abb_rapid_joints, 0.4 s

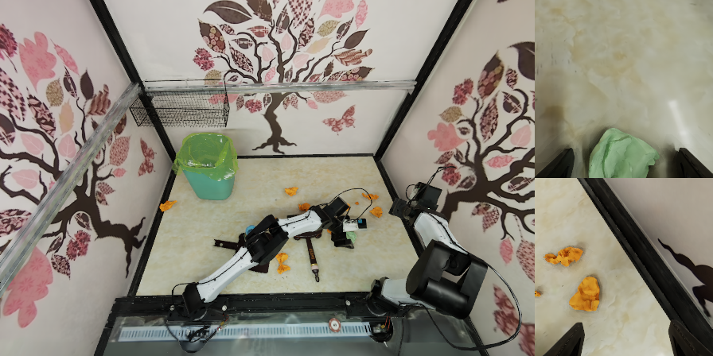R joints -30 78 46 -19 0 0, 309 -488 132, 55 -33 -77, -51 -86 0, 70. L joints -59 156 129 -23 31 32, 255 -292 13, -16 -72 -67, -98 22 0, 81. Camera -125 56 888, 63 0 -77, -2 -100 -1
T_ROB_R: MoveAbsJ [-30.4,77.6,46.3,-18.7,0.1,0.4], vmax, fine, tool0;
T_ROB_R: g_MoveTo 69.8;
T_ROB_L: MoveAbsJ [-58.9,155.8,128.9,-23.4,31.2,31.6], vmax, fine, tool0;
T_ROB_L: g_MoveTo 81.2;

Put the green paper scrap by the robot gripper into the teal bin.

T_ROB_R: g_MoveTo 70.3;
T_ROB_L: MoveAbsJ [-59.0,157.2,130.4,-23.8,31.7,31.8], vmax, fine, tool0;
T_ROB_L: g_MoveTo 19.7;
